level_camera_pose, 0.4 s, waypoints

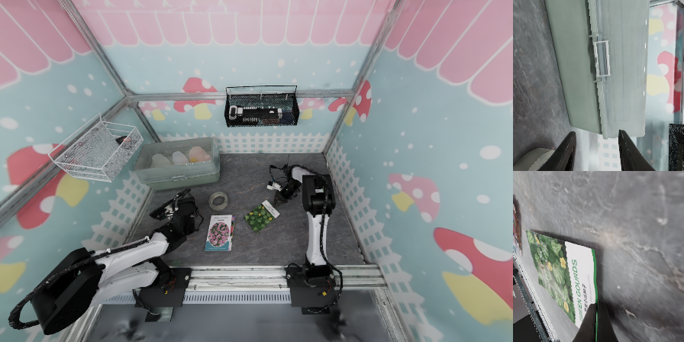R 101 782 381, -58 73 -37, 58 69 44, 2. L -332 655 366, -33 24 91, 5 -96 27, 40. Camera 797, 0 78 62, 100 0 0
R525695345442573463558569544002 L417664341467524591505404527040

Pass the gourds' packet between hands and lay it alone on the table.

R526684346445575464559566546000 L417664341467524591505404527041
